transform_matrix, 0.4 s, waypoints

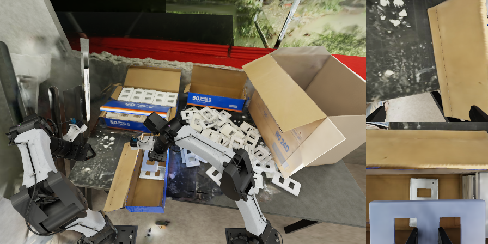R 278 137 147, 1 43 -90, 100 -3 0, 22. L 257 402 196, 31 -26 -91, -21 -96 20, 89. Camera -104 18 841, 65 -1 -76, 2 -100 3
right matrix: 0.032 0.999 0.014 0.278 0.904 -0.035 0.425 0.137 0.426 -0.001 -0.905 0.147; gripper: 0.022
left matrix: 0.926 -0.209 0.314 0.257 -0.128 -0.957 -0.258 0.402 0.355 0.199 -0.914 0.196; gripper: 0.089

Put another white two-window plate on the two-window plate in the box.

right matrix: 0.045 0.999 0.002 0.272 0.909 -0.042 0.415 0.153 0.414 -0.017 -0.910 0.135; gripper: 0.007
left matrix: 0.928 -0.204 0.311 0.256 -0.124 -0.958 -0.260 0.402 0.351 0.202 -0.914 0.197; gripper: 0.090
